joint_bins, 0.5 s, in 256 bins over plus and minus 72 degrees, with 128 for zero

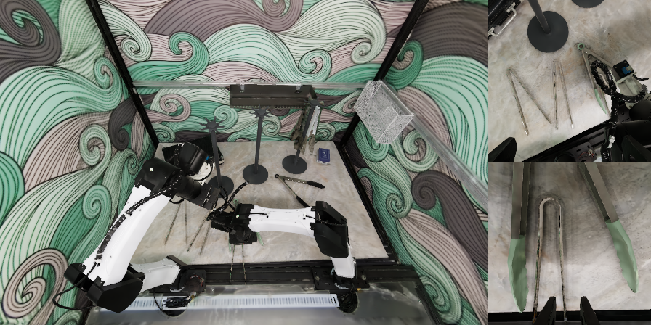R joints 73 117 91 -63 7 70, 137 61 64, 14 -3 -99, 4 -100 4, 22. L joints -29 69 91 -89 -2 -4, 199 199 298, 36 -16 -92, -41 -91 0, 94. Camera -147 74 865, 65 -2 -76, -2 -100 1

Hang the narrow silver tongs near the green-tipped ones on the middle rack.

130 129 125 132 128 130 64 128 128 128 128 128 128 255
